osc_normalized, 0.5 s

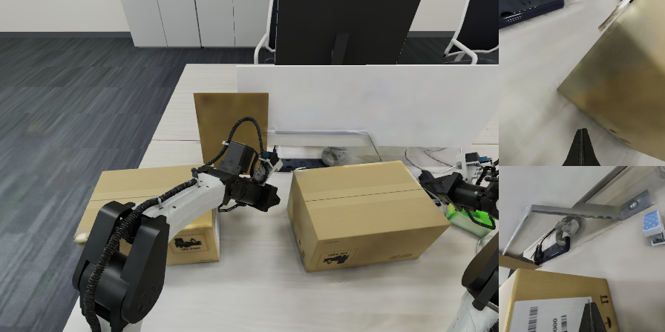R 508 -468 128, 75 46 -47, -1 -71 -70, 0. L 452 -54 112, 29 -68 -67, -64 -66 39, 0. Camera 4 -4 693, 71 3 -71, 3 -100 -1

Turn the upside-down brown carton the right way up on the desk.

[0.009, 0.012, -0.021, 0.012, 0.013, 0.008, 1.00, 0.009, -0.015, -0.023, -0.022, -0.003, -0.014, 1.00]
